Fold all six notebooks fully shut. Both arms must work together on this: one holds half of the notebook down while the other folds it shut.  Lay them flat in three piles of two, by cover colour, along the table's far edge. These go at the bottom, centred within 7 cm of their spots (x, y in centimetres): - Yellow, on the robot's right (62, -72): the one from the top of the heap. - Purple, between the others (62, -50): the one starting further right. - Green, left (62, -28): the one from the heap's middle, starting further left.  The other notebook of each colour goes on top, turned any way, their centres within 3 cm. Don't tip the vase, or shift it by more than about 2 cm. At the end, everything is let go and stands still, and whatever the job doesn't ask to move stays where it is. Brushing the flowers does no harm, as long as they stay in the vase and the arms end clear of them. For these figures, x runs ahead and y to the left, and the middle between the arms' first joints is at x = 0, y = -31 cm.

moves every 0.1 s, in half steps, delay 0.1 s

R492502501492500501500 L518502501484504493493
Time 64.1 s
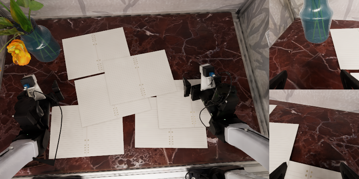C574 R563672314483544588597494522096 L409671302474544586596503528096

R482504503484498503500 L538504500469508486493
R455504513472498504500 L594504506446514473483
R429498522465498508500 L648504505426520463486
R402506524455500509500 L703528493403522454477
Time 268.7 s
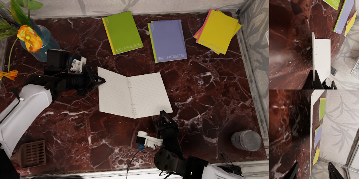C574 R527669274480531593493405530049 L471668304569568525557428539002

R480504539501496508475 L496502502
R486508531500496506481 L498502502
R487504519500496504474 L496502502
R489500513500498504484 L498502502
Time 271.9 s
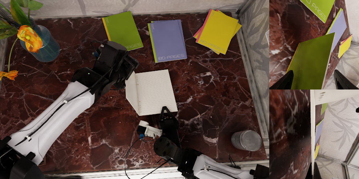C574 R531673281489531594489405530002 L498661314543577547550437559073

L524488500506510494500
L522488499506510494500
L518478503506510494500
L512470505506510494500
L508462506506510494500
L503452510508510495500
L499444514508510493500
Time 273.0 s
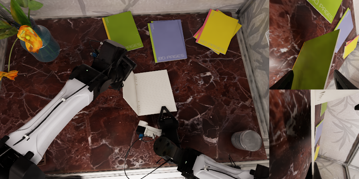C574 R530673281488531594490405530002 L495662312539582541553443563072

R508504499 L519430523521512481500
R508504499 L521428517523520477500
R508504499 L525424512524524473500
R506504498 L528422502526532470500
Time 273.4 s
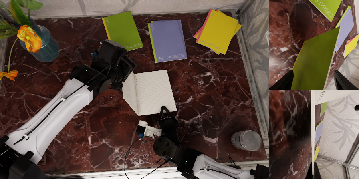C574 R530673281488531594490405530002 L495662312543581539554442561072

R506504498 L530418494528536468500
R506504498 L535412488530542464500
R506504498 L541406481530546462500
R506504498 L543402479533546460500
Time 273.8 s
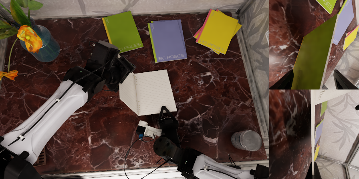C574 R530673281488531594489405530002 L496662309554577533556438554072

R506504498 L543400479533546460500
R506504498 L541400483532542462500
R506504498 L539400488534540462500
R506504498 L535400492532534464500
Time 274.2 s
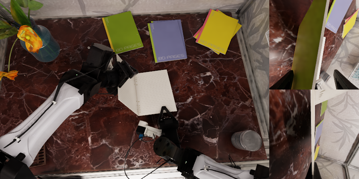C574 R530673281488531594489405530002 L498661304564572525558433546072

R506504500 L536398494532530466500
R504504500 L538396498532526468500
R504504500 L536396502532522470500
R504504500 L536396502532520470500
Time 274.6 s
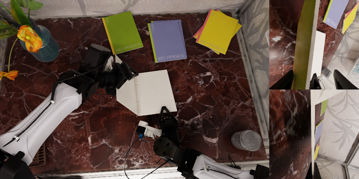C574 R530673281488531594489405530002 L498662303567571523558431543072

R504504500 L536396502530520470500
R504504500 L536396504530520470500
R502502500 L536396504528518470500
R502502498 L534398506528516470500
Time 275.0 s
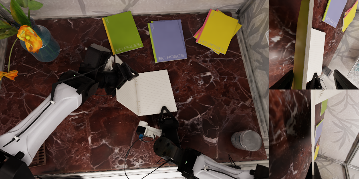C574 R531672281489531595489405529002 L498661303568570522559430540073

R500504498 L534404506524514471500
R500508498 L534416506522512473500
R502516496495496492499 L534430506518512475500
R500522494493494488499 L534442504513512477500
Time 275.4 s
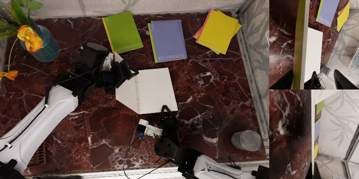C574 R531670282490527596495404527002 L498656304570567526558427536073

R498524494493492488499 L532448504511512477500
R497524492491492487499 L530452502511512479500
R495528492489490487499 L528456500509510481500
R493530490489488487499 L524462498507510484500
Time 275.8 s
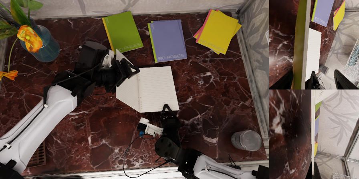C574 R532669282493525597497403525002 L499654305573563527555423533074

R491532489487486485499 L522468495505508488500
R489534489487484485499 L520472493503508490500
R487534489485484485499 L518474493503508490500
R487536487485484485499 L518474493503508490500
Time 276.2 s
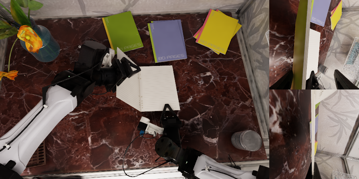C574 R533668282494524597498403524002 L500653305573562527554422531074

R487536487485484485499 L518476493503508490500
R487536487485484483499 L518476493503508490500
R487536487485484483499 L518478493501508490500
R487536487485482483499 L516478493501506490500
R485536487485482483499 L516478493501506492500
R485538487485482483499 L516480493501506492500
R485538487485482483499 L516480493501506492500
R485538487485482483499 L516480493501506492500
R485538487485482483499 L516480493501506492500
R485538487485482483499 L516482493501506492500
R485538487485482483499 L516482493501508492500
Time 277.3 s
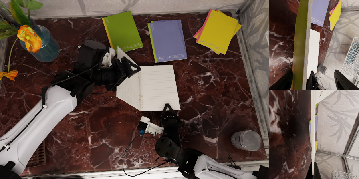C574 R533668283495523597499403523002 L500652305574561528554421531074

R485540487483482483499 L515484491501508492500
R483540487483480483499 L515486491501508492500
R483542485483480481499 L513490491498508494500
R483542485483480481499 L513490489498508494500
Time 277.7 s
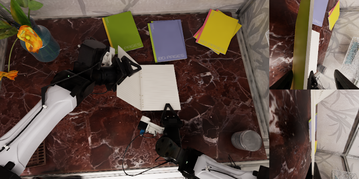C574 R533667283495523597500403523002 L500651306574561528553421530074

R483542485483480481499 L513490489498508494500
R483544485481480481499 L511492489498508494500
R481544485481478481499 L511494489498506494500
R481544485481478481499 L511494489498506494500
R481544485481478481499 L511494489498508494500
R481544485481478479499 L511494489498508494500
R481544485481478479499 L513496489498508498500
R481544485481478479499 L513496487498510500500
R481546485481478479499 L515498485495512510504
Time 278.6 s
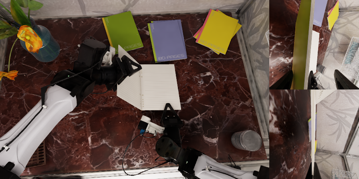C574 R534667283496522598501402522002 L501650306574560528553421530074

R481548485481478479499 L517506483495516518500
R481550485481478477499 L515520481492518528505
R483550483481478477499 L505550482488516539500
R492504496498494498499 L452630501476496565506
